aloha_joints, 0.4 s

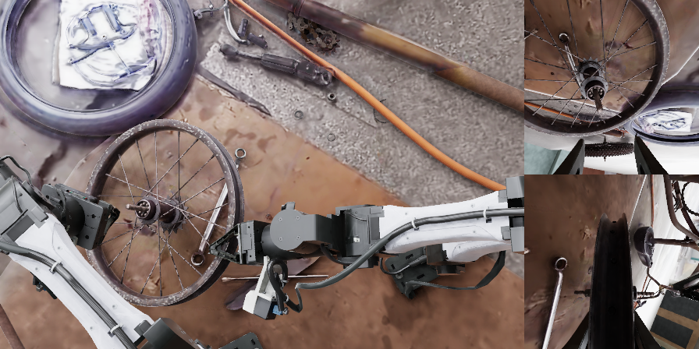R joints 63 73 34 9 -2 -92, 169 114 144, 36 79 -50, 19 46 87, 31. L joints 17 97 97 -92 24 -114, 299 251 215, 11 -38 -92, 76 63 -17, 43. Camera 28 116 1231, 20 -10 -97, -46 -89 0
[0.302, 1.688, 1.699, -1.598, 0.414, -1.988, 0.47, 1.095, 1.282, 0.602, 0.151, -0.039, -1.610, 0.34]

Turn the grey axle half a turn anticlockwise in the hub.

[0.335, 1.564, 1.788, -1.601, 0.309, -1.987, 0.48, 1.097, 1.302, 0.729, 0.020, -0.033, -1.503, 0.00]
